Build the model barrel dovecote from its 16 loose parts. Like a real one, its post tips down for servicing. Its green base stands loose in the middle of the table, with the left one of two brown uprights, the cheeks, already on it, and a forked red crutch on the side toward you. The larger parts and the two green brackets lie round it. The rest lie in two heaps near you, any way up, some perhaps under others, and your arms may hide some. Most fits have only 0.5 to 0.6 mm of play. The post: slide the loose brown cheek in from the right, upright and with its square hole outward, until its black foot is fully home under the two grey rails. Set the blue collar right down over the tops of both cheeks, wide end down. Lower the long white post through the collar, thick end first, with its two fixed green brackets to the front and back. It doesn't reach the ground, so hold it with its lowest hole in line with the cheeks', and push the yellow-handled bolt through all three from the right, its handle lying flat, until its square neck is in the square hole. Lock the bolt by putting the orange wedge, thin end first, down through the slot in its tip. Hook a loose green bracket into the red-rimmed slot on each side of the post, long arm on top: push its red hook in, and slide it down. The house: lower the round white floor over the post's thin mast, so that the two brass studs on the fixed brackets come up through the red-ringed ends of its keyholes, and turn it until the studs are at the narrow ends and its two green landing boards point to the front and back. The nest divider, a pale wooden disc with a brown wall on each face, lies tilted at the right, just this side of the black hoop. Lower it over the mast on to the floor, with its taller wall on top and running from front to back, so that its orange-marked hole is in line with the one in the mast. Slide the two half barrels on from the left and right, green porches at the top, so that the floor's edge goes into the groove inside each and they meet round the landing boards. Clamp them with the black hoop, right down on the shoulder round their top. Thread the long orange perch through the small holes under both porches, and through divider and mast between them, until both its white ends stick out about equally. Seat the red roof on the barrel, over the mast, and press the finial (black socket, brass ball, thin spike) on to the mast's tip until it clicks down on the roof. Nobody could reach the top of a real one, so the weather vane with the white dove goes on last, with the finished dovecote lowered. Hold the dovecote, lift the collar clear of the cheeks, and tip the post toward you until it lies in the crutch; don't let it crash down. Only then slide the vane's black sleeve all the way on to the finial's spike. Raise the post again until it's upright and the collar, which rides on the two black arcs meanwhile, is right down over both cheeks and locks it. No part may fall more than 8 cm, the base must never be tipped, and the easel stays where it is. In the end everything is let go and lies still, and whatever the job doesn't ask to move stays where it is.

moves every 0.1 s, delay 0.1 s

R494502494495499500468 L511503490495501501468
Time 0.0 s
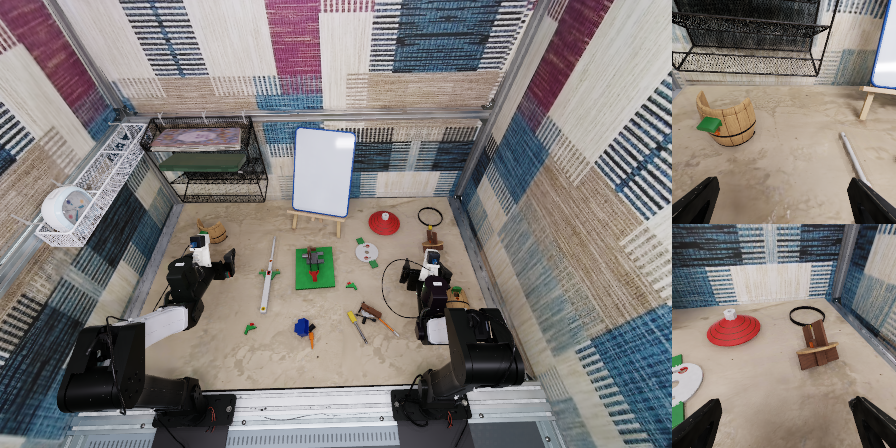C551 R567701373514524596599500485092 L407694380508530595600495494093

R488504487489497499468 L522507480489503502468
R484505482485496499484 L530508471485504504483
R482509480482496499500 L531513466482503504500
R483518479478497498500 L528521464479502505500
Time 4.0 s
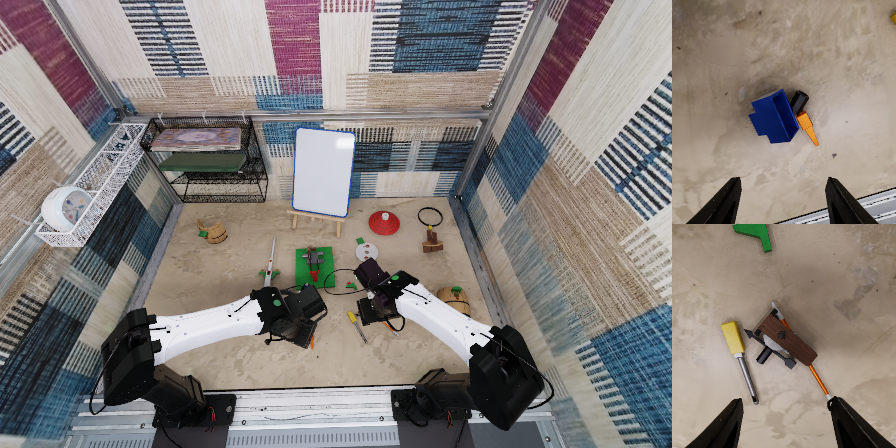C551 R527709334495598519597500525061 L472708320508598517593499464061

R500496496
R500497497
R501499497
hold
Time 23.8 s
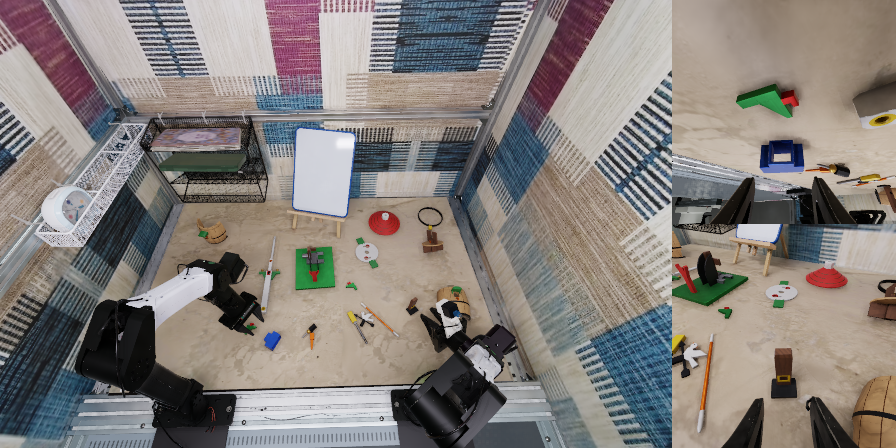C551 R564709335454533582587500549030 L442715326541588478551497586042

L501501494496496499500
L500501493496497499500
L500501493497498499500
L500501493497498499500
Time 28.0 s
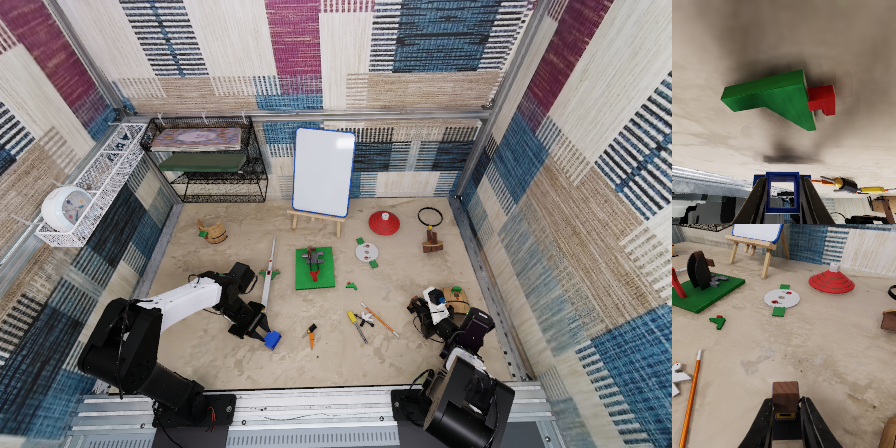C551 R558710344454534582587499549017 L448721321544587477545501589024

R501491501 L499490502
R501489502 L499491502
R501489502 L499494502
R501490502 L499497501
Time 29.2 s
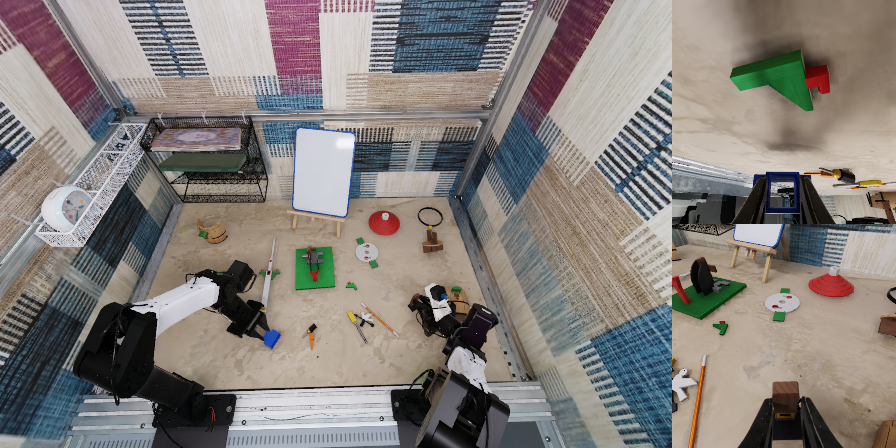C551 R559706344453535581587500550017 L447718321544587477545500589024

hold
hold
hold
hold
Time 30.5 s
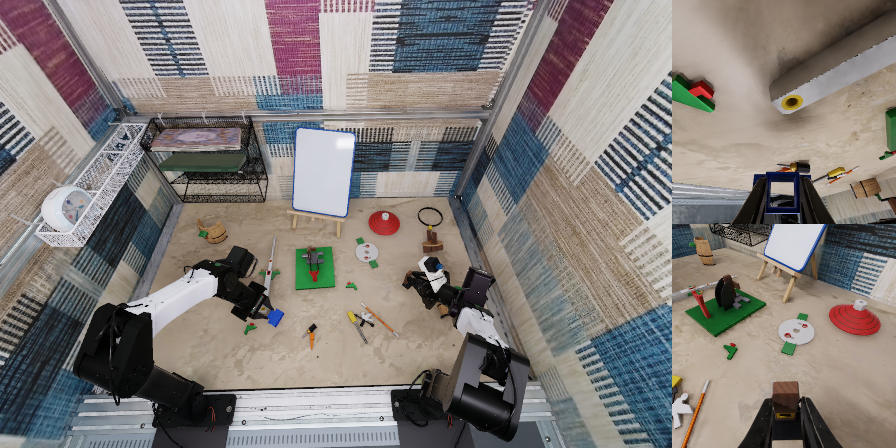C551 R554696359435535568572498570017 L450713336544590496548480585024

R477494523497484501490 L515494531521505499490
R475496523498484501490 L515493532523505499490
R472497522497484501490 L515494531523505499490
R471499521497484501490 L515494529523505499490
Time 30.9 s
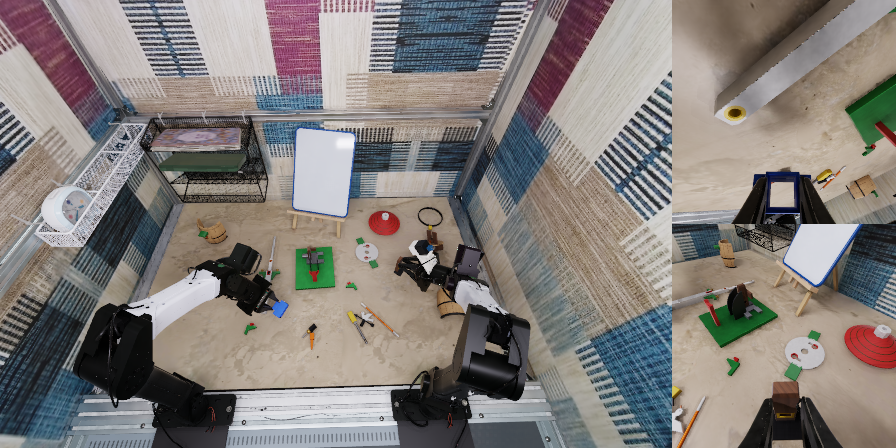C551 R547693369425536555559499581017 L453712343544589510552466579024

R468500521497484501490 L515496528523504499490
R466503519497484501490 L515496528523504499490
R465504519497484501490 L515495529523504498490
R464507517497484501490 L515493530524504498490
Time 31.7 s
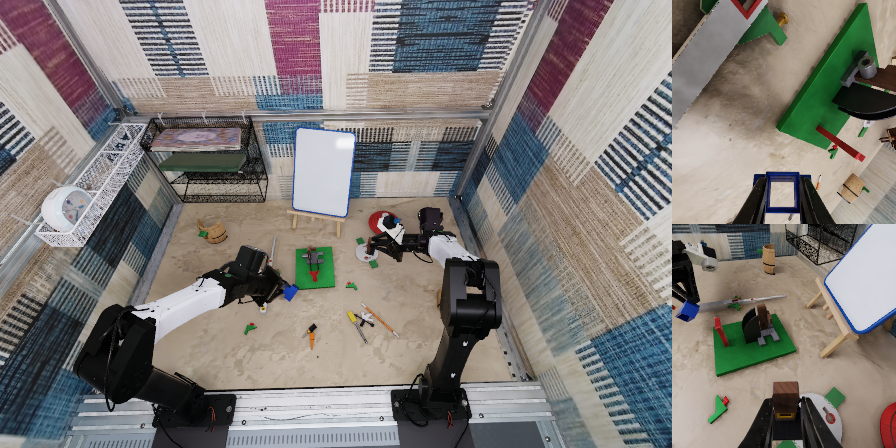C551 R525693387410536527527497596017 L460710356547580537556441558024

R458515505496485502490 L506498511509502499490
R457516504496485502490 L505500507506501499490
R458517502496485501490 L505502505505502500490
R458518501496486501490 L504503504504501500490
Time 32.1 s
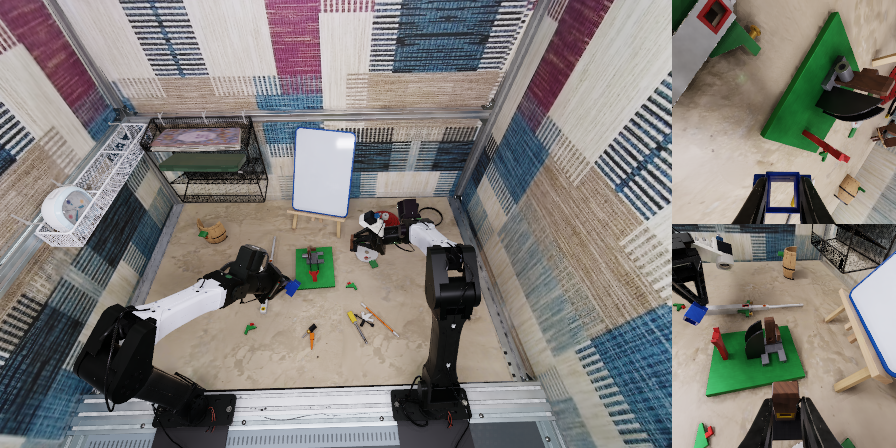C551 R511696391407535512512497599017 L461709358547578541556437554024

R462519497496487501490 L504502503503501500490
R467519493495489501490 L503501503
R473517492495491501490 L502500502
R483513493495494501490
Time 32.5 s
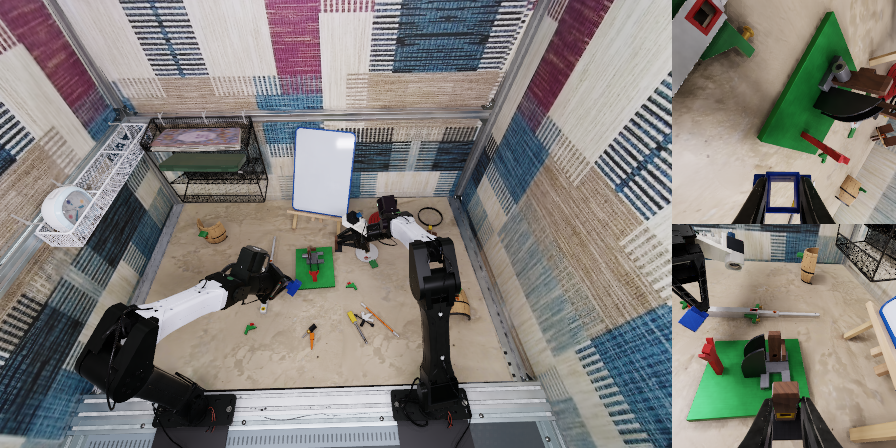C551 R499700393406534500498496600017 L461710359548577543556436552024

R488514493496496501490
R490515494496498501490
R490517494496498501490
R491516494495498500490
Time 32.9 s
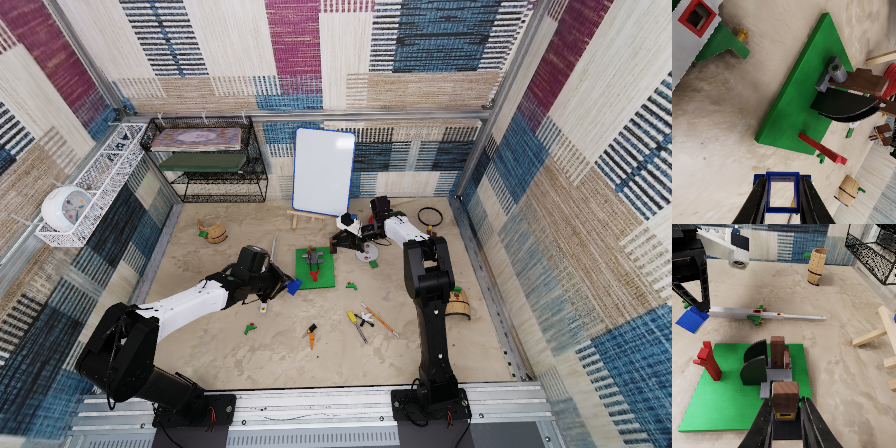C551 R496702393406533497495495600017 L462709359548576544556435551024

R493519493494499500490
R494519494494499500490
R494518494494500500490
R493520493493500500490
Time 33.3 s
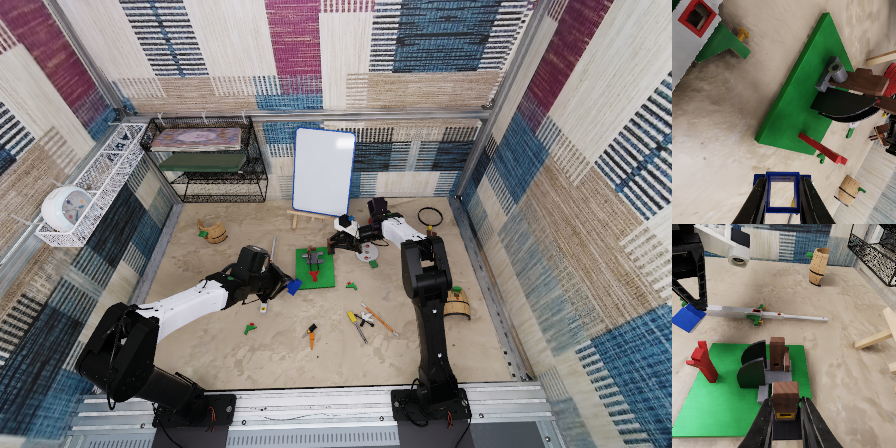C551 R494703393406533496494494600017 L462709359548576544556435551024

R493522492493500500490
R494520493493500499490
R496517493494500499490
R497515493494500499490
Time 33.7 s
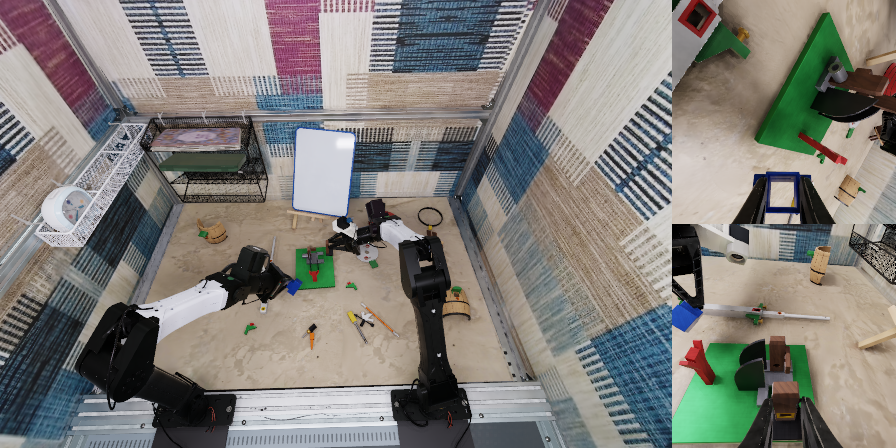C551 R493705393406533496494494600017 L462709359548576544556435551024

R498514493494500499490
R498514493493500499490
R498514493493500499490
R498513493494500499490
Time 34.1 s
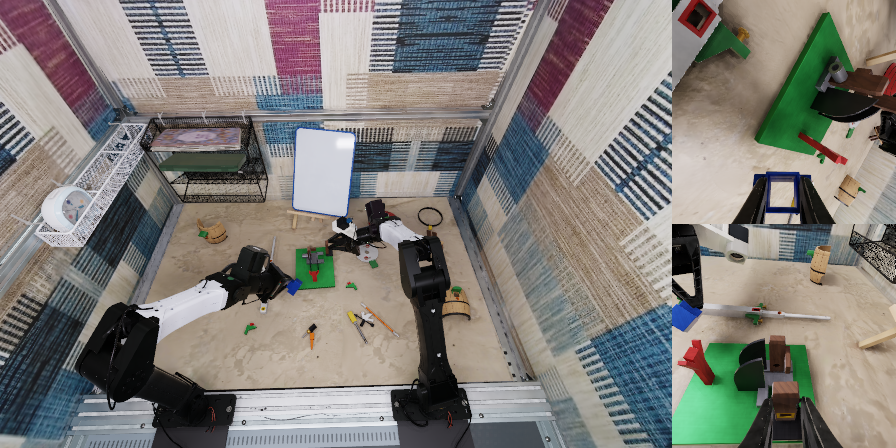C551 R492706392406533496494495600017 L462709359548576544556435551024

R499509495496500499490
R500504498
hold
hold
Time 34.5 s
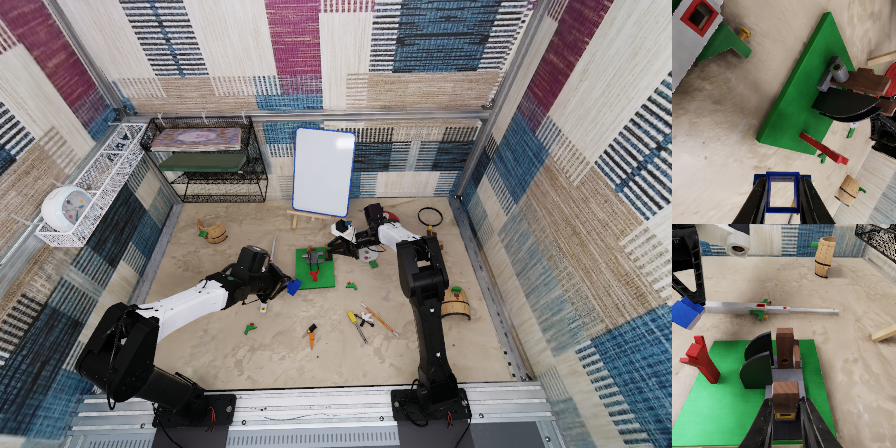C551 R492709391406533494494500600017 L462710359548576543556436552024

hold
R499501501
R497504501
R498503501
R498503500
R499503500
R499502500
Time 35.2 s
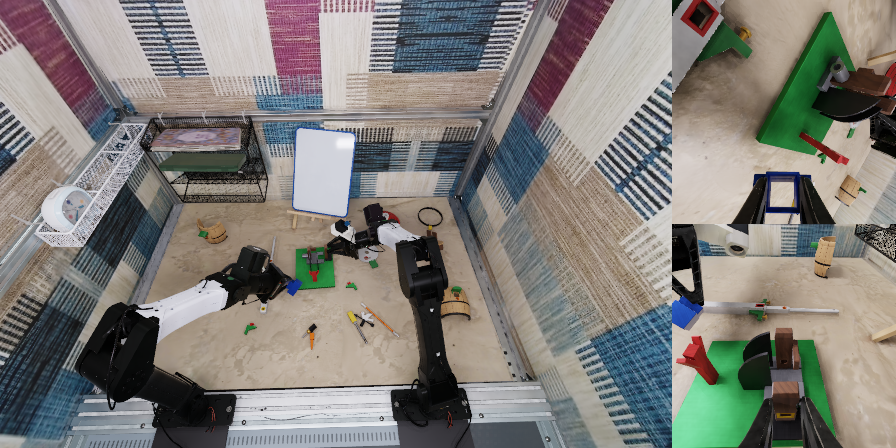C551 R491710391406533494494500600017 L462710359548576543556436552024

R499502500
R500502499
R500502499
R500502500
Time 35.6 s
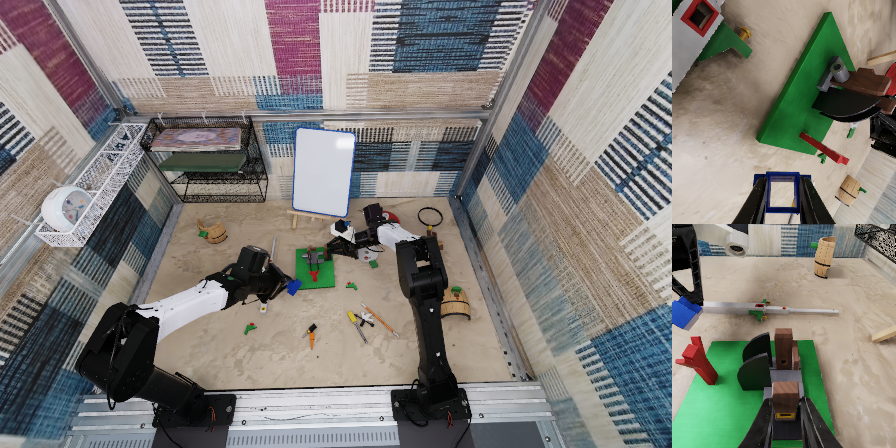C551 R491710391406533494494500600017 L462710359548576543556436552024

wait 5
R498500501
R496500500
R495500500
R495500500
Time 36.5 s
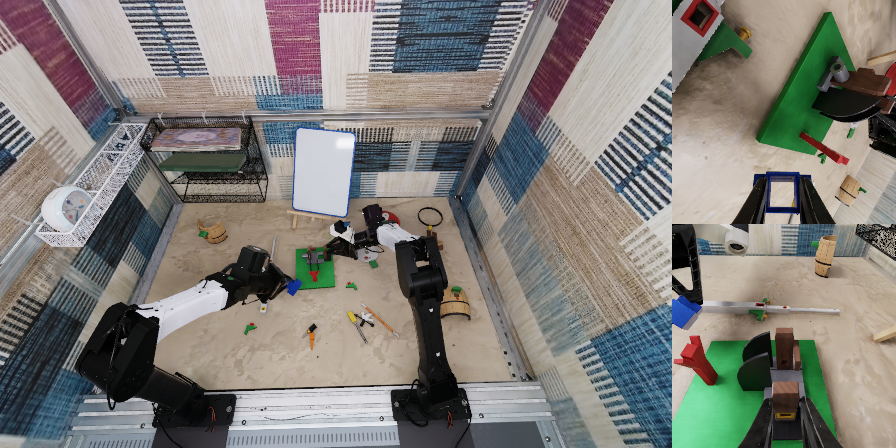C551 R491710391406533494493500600017 L462710359548576543556436552024

R495500500
R493499499
R494499499
R494499499
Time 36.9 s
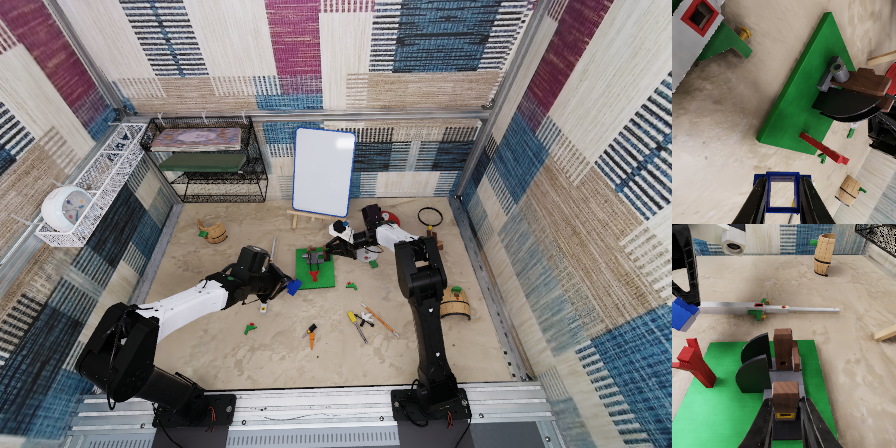C551 R490710391406534494494501600017 L462710359548576543556436552024

R496499500
hold
hold
hold
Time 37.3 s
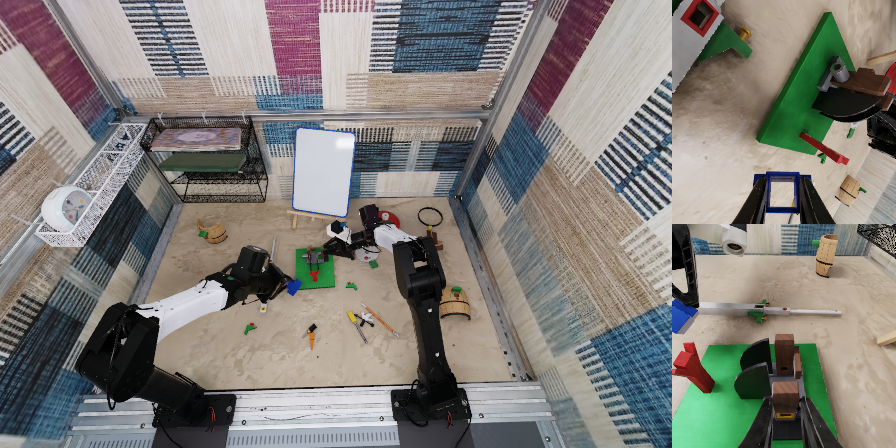C551 R488710391406534494494500600017 L462710359548576543556436552024

R497499500
R494499499
R492499499501499501490
R490499499
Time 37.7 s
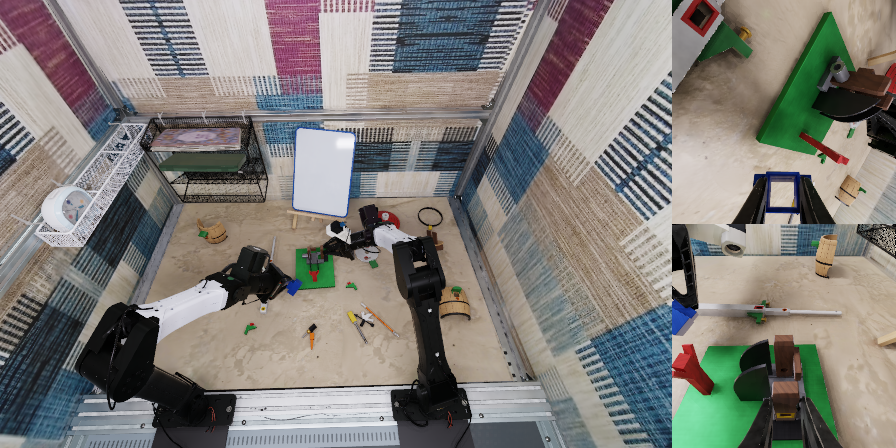C551 R488710391406533494494500600017 L462710359548576543556436552024

R492499499
R492499499
R492499499
R493499500
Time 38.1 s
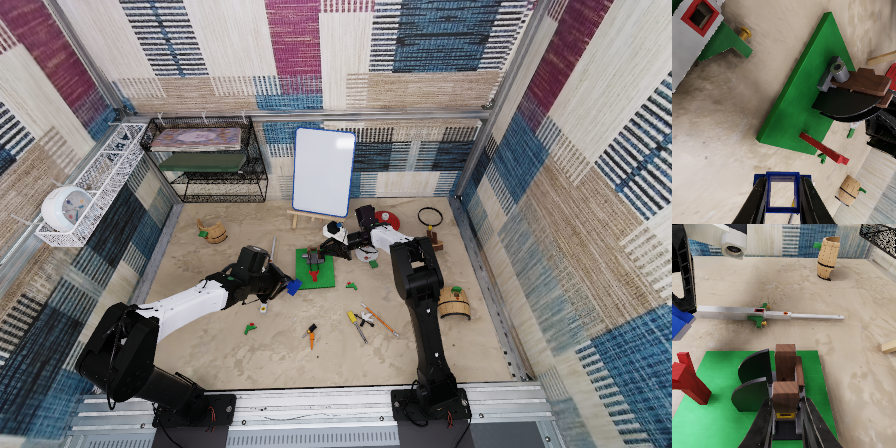C551 R485710390406533494493499600017 L462710359548576543556436552024

R496499500
R497498500
R497499500
R497499500
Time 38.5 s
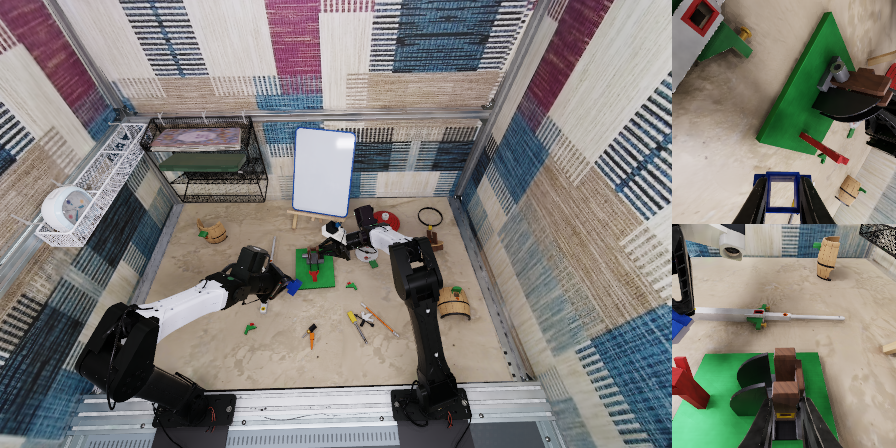C551 R484711390406533494493500600017 L462710359548576543556436552024

R497499499
R498499499
R498499499
R498499499
R498499499
R498499499
R498499499
R498499499
R498499500
R501500501500500500490
R504502502499501499490
R504502502499501499514
R503501502499501499514
R503501502499501499513
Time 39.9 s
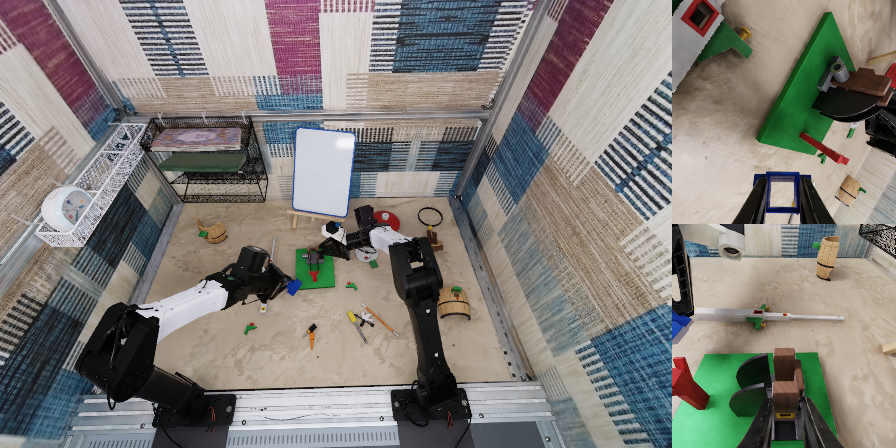C551 R484710390406533494493500600023 L462710359548576543556436552024

R505502502
R505502501
R505502501
R507502501
R508501501
R510500502
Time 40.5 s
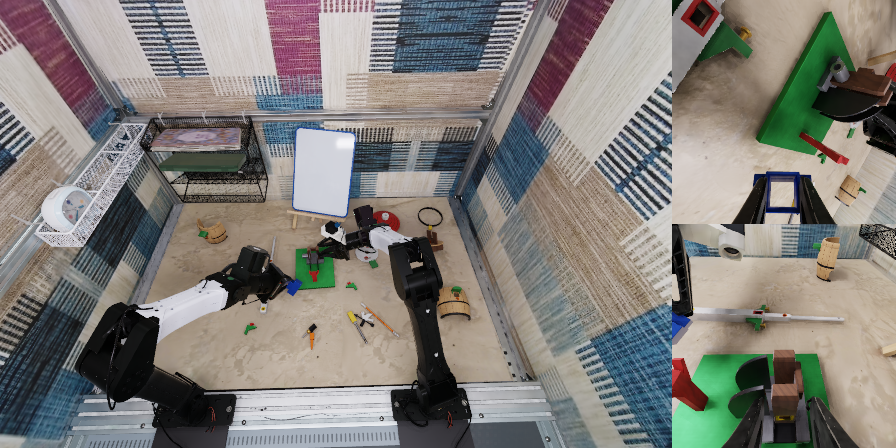C551 R484710390406533494493500600030 L462710359548576543556436552024

R512498503
R524494503501501499500 L493494509505502506490
R533490503504501499500 L486488518510503513490
R536490500512500497500 L485482525514504519490
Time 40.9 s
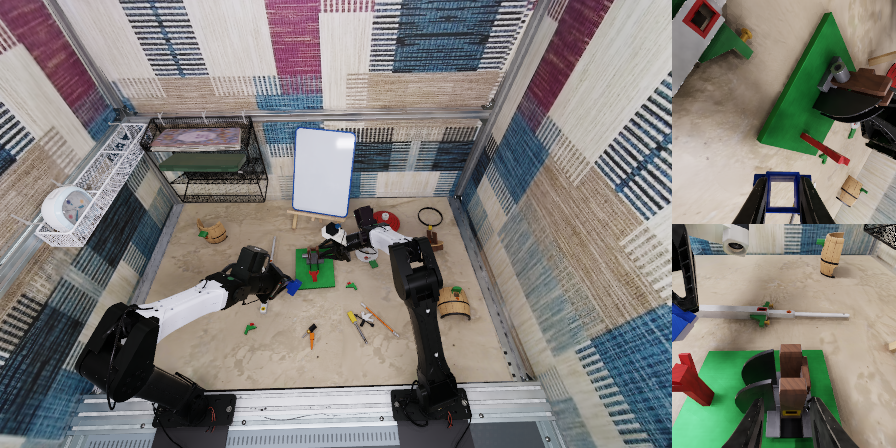C551 R486712389406535493493501600030 L461710359546577544558436551024

R533489495520498496500 L488475530517505522490
R525488488526496494500 L492476529518505524490
R521488486529495493500 L496479525517505525490
R520489488531495493500 L499482522517505526490
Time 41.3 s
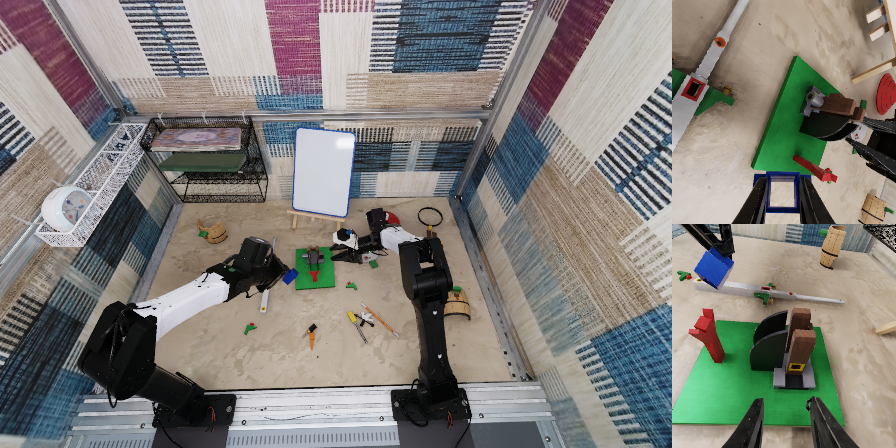C551 R495713387408539497491487599030 L459704367534577554572442538024

R522491492532496492500 L500481523517504526490
R522492494533496492500 L503477524518503527490
R522492495533496492500 L505473524519502527490
R523492495532497493500 L509471523519502526490
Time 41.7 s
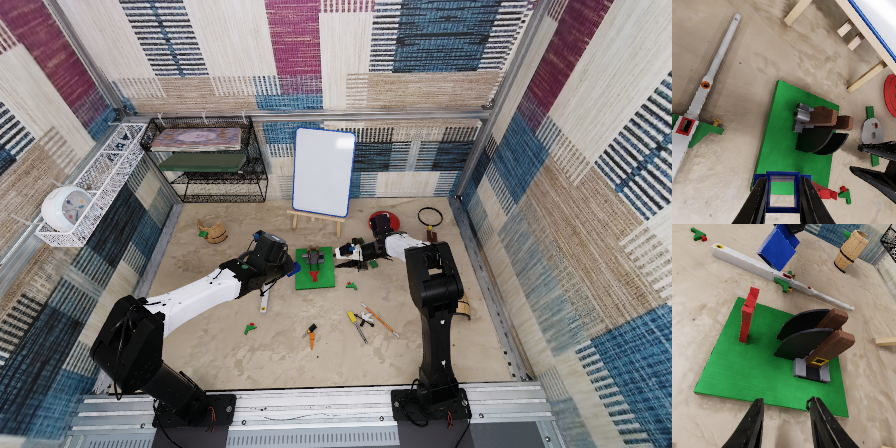C551 R498713380411546502483463591030 L462700372520575563586456525024

R524492495531497493500 L510471523519502525490
R519491500523499495500 L513472526519501525490
R512489505516500497500 L515473529519501524490
R508489508510501498500 L519479533518501522490
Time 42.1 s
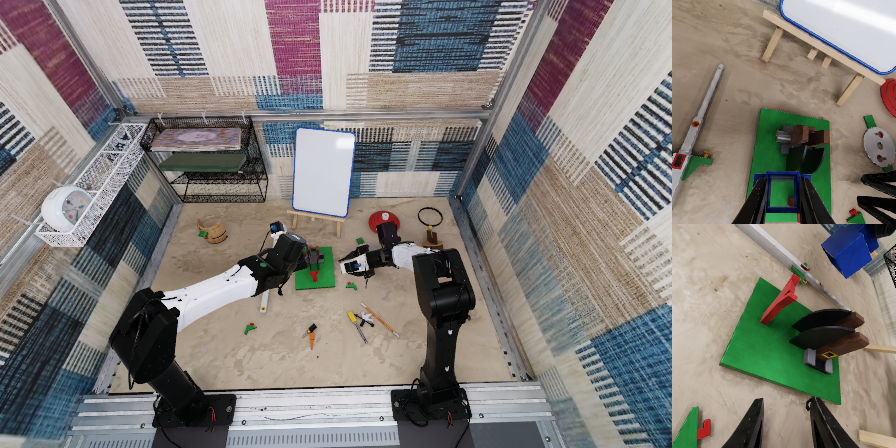C551 R503714376414550509476444580030 L468694377507567574595473514024

R508490506507501499500 L519483533517501518490
R508491504505501499500 L517486531515501515490
R507490504504501499500 L514488526513500512490
R506492503503502500500 L512487523512500509490
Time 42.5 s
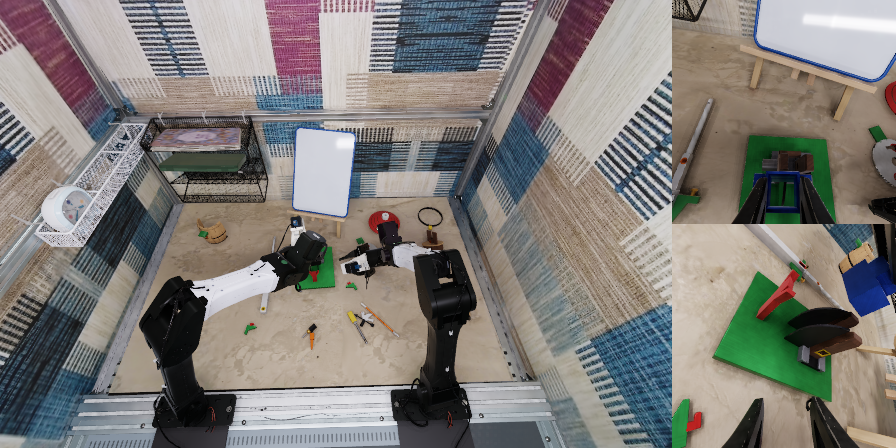C551 R504713377414550511475440576030 L475695385499559581599490508024

R504495501 L511487520511499507490
R502499500 L509488517509499505490
L506490513508499503490
L503492510507499502490
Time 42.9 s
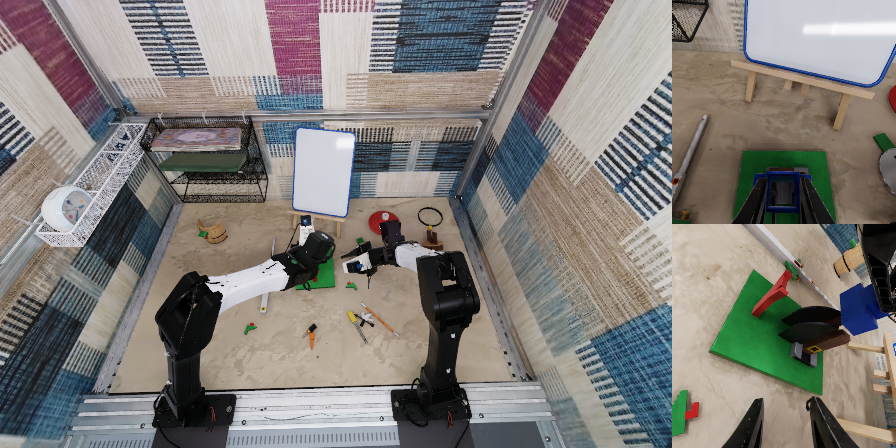C551 R505711378414550514476438575030 L478696388496554584600498506024

L502494508506498501490
L501498507505498501490
L501503506504498501490
L500501505503499501490
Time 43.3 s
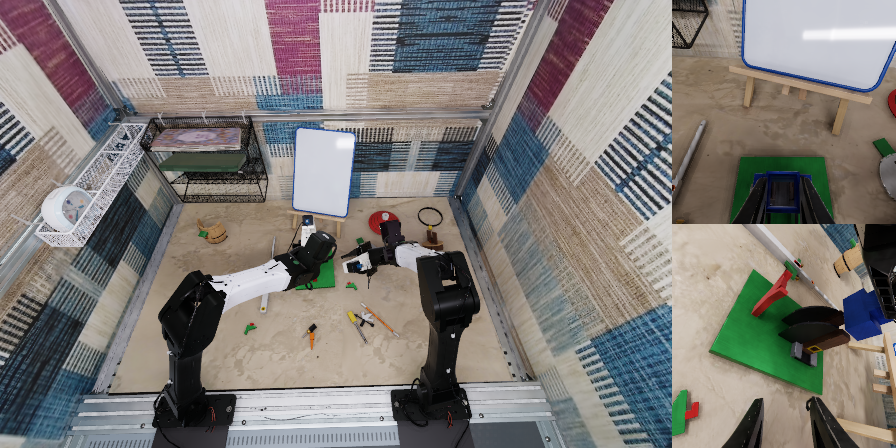C551 R505711378414550514476438575030 L479696390495552586600498506024

L500499504503499500490
L499497503503499501490
L499497503503499501490
L499498503503499501490
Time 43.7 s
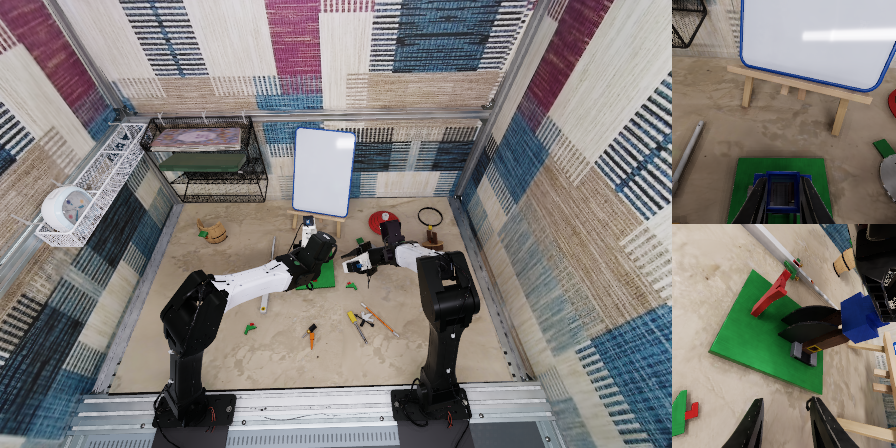C551 R505711378414550514476438575030 L479696390496551586600498506024

L499498503
L499498502
L499499502
hold
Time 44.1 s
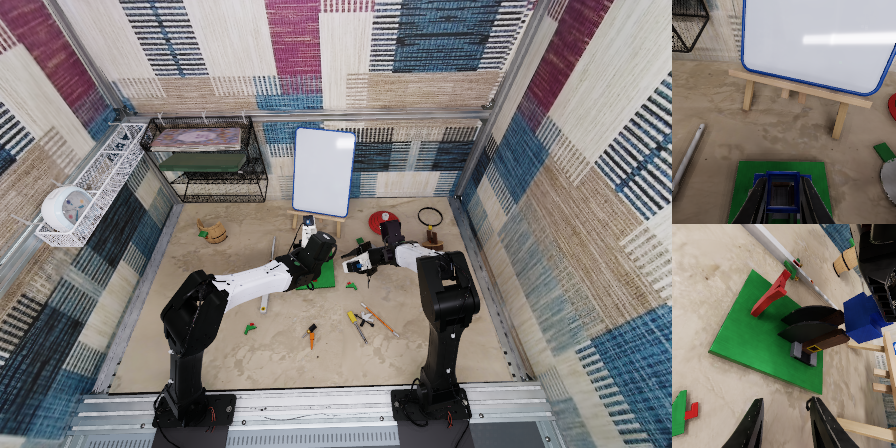C551 R505711378414550514477438575030 L479696391495549587600498507024

hold
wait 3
L500502499
L500504498
L500504498
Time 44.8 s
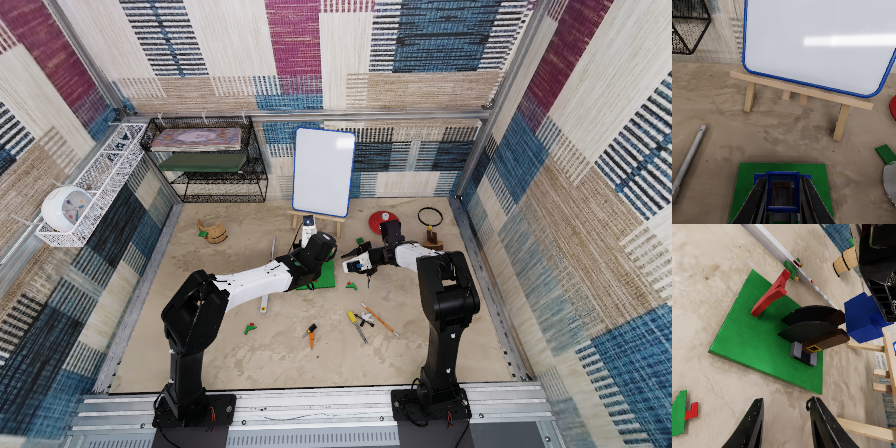C551 R505711378414550514477438575030 L479696391494549587600499507024

L500502498
hold
hold
hold
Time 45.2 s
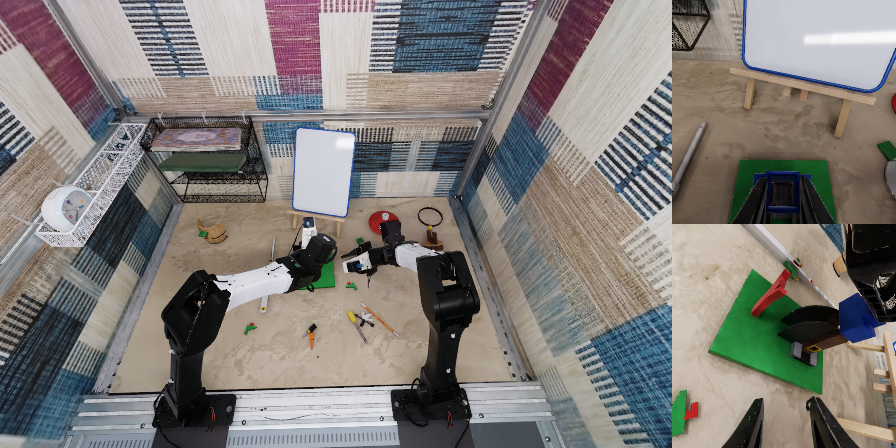C551 R505711378414550514477438575030 L479697390494549587600499507024

L500498500
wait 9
L500501501
L500503501
L501505501
L501507501
L501506501
L500506501
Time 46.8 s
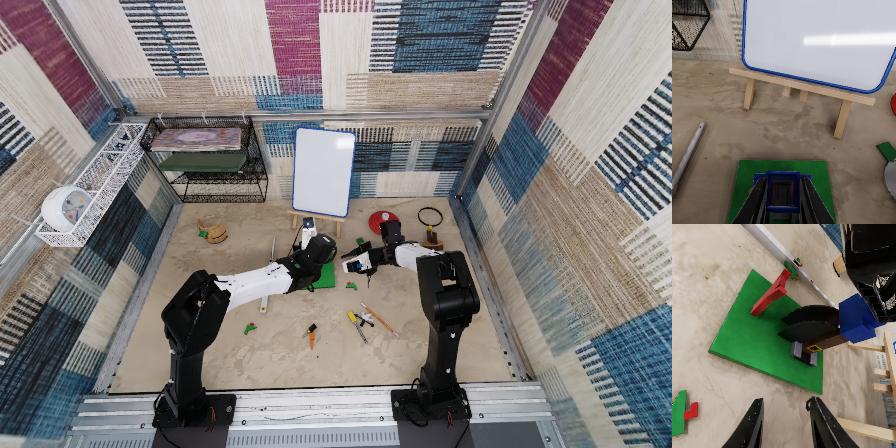C551 R505711378414550514477438575030 L479697390495548587600498507024

L500506501
L500506501
L500506501
L500506501
L500506501
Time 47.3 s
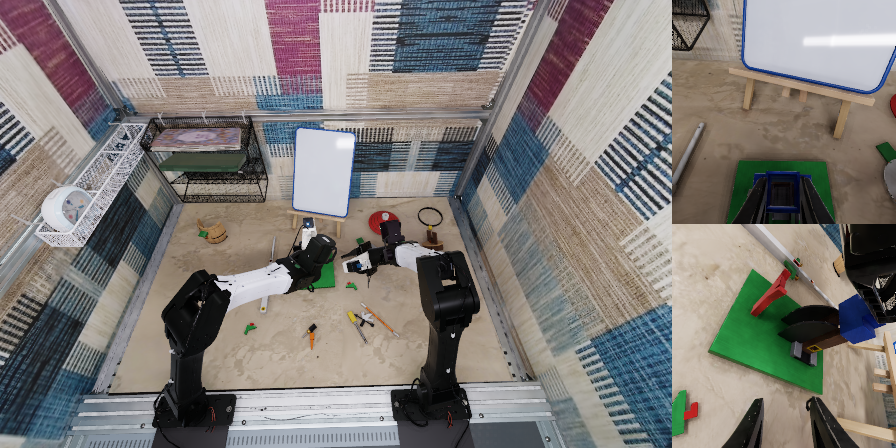C551 R505711378414550514477438575030 L479698390495548587600498507024

L500504501
hold
hold
hold
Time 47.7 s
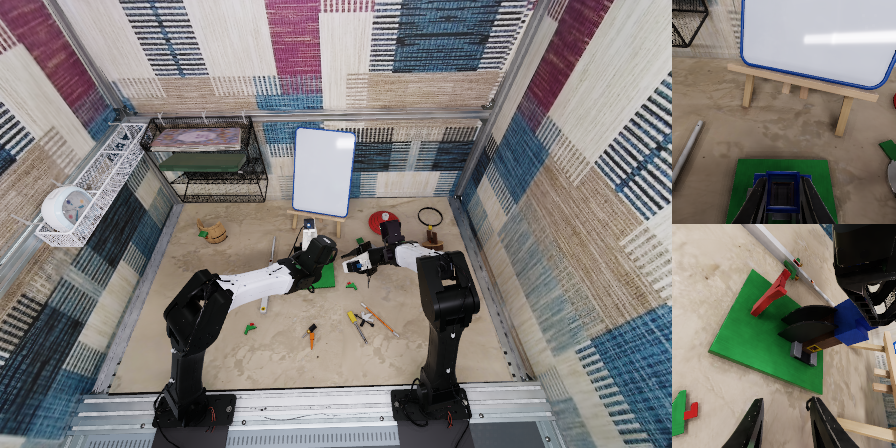C551 R505711378414550514477438575030 L479699390494549587600499507024

hold
L500501501499499499490
L500503501
L500505501
L500505501
L500505501498500500490
L500505501
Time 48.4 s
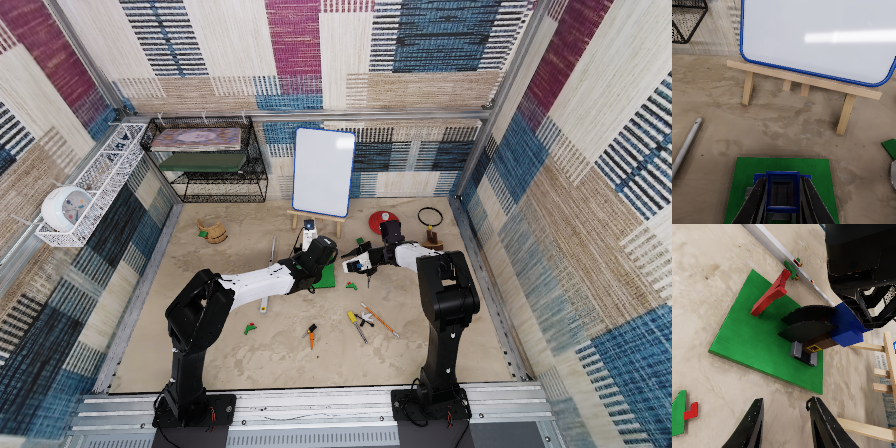C551 R505711378414550514477438575030 L479700390494549587600499508024

L500504500
L500503500
L500502500
hold
hold
L500502500
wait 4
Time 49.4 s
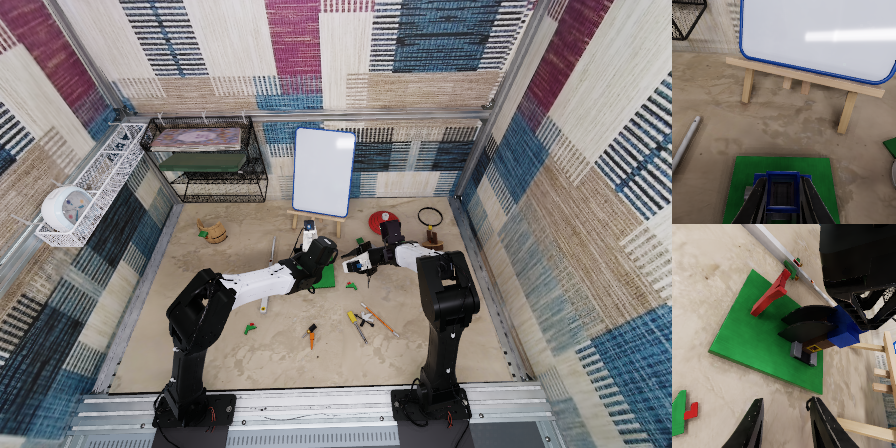C551 R505711378414550514477438575030 L479701390494550586600499508024

hold
R512491498499499500500 L500501500499500500514
R524482497 L500501500499500500514
R524482496 L500501500499500500512
R526476494 L500499499
R525469493 L500496499
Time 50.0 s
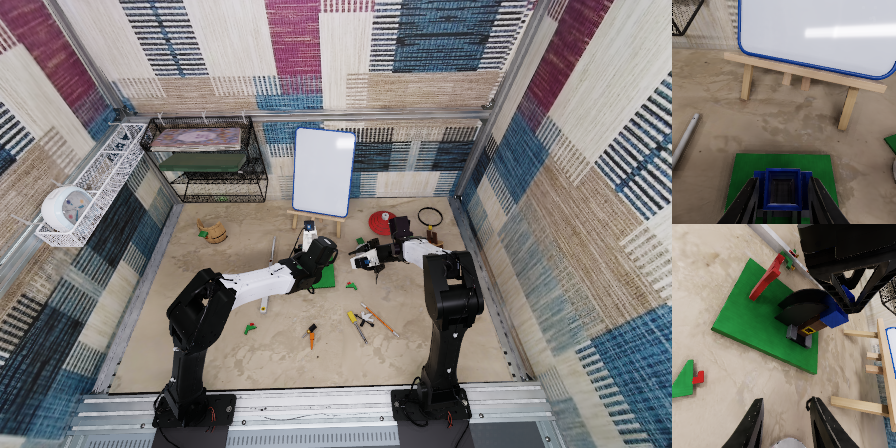C551 R512709380415551516478439576030 L479702390494551586600499507037

R519468494501497501500 L501496499
R511474492502498501500 L501494496
R503484488 L501492494
R499489489 L502489491
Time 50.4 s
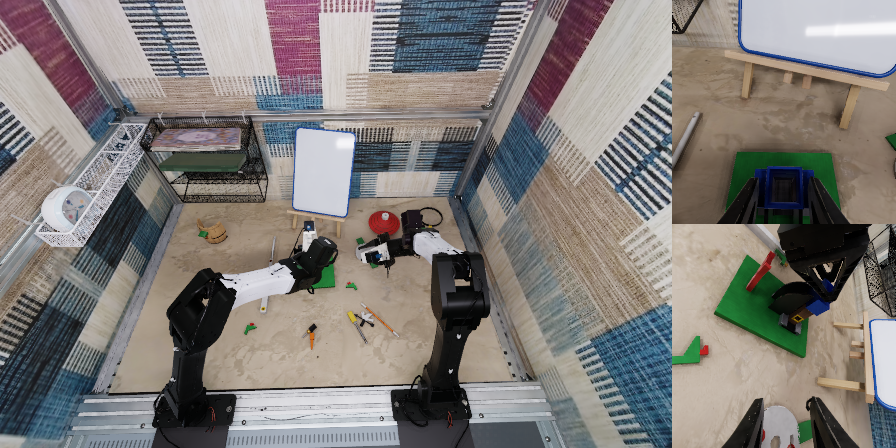C551 R519704381415551516478438575030 L479703390494552585600499508037

R497491490 L501487489
R497491491 L503481476501499499500
R497492492 L504476465500498499500
R497495494 L506480455495496497486
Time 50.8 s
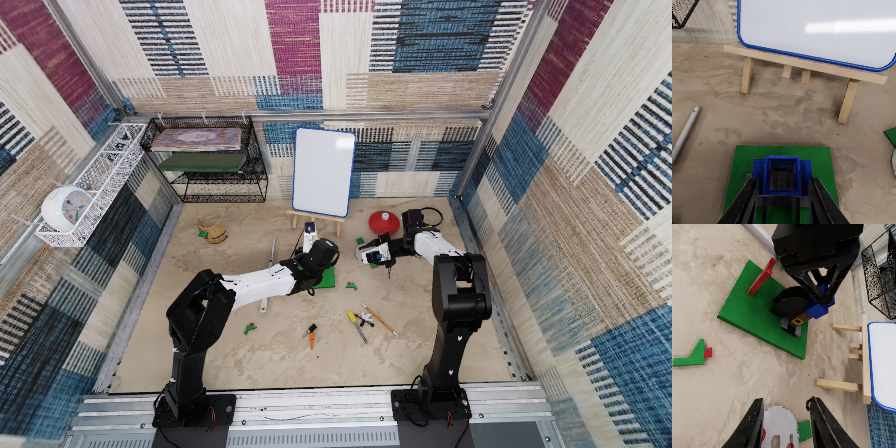C551 R519702380415550516477438575030 L480703387494554584600499507037

R498500495 L506487453490493497486
R498503497 L502495460488491497492
R499502499 L501497460486490497500
L501502457484489497500
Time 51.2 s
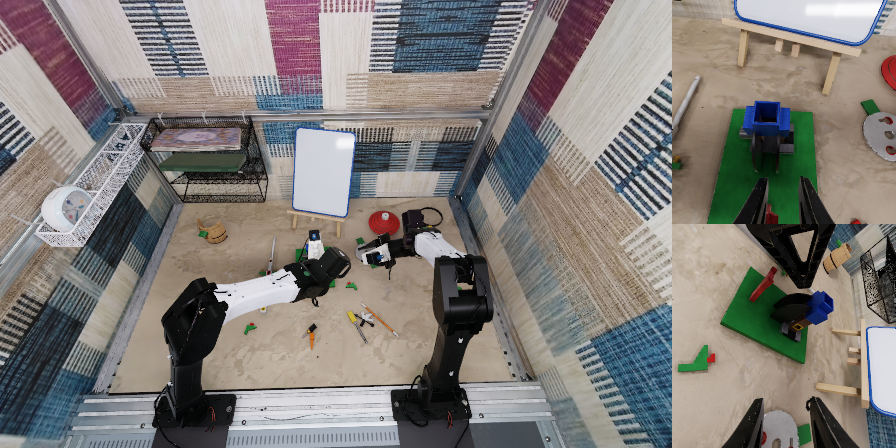C551 R518701379415550515477438575030 L485700374494562578599495511023

L501506458484491498500
L505510455482492498500
L506514452480492499500
L505512459483493499500
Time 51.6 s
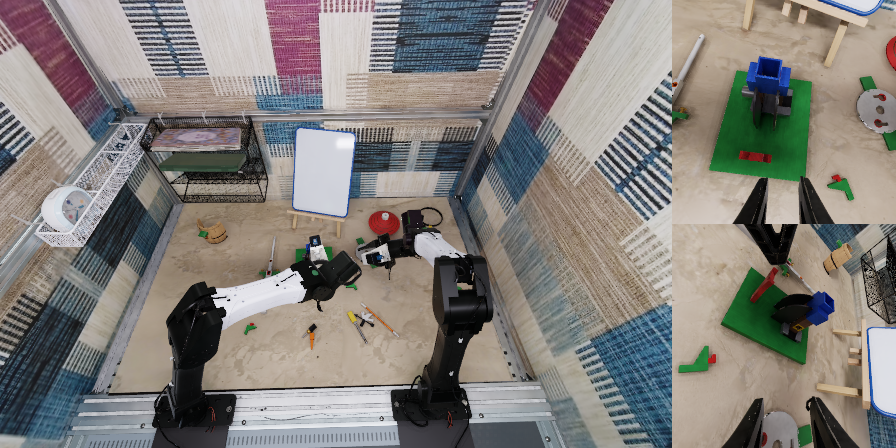C551 R518701379415550515477438575030 L488699363492573568598492520023

L507511456482493499500
L507510454481493499500
L506508461484494499500
L507509457483494499500
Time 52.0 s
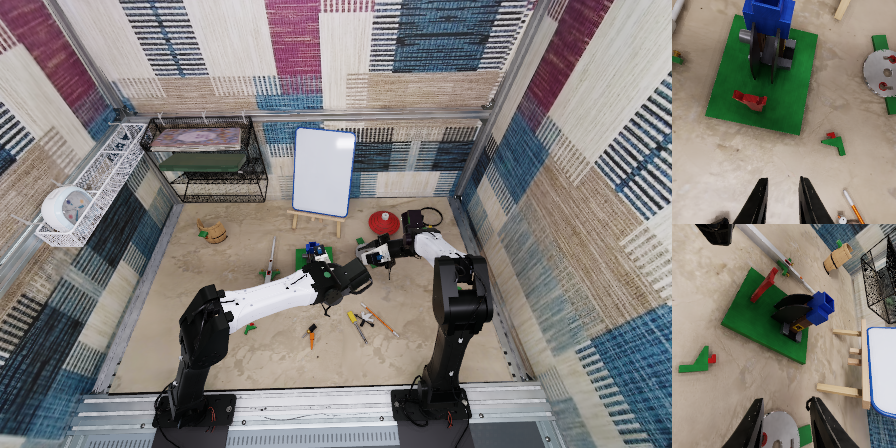C551 R518701379415550515477438575030 L494701352493584554596490527023

L508510455482493499500
L508509461484494499500
L510510459483495499500
L511511458481494499500
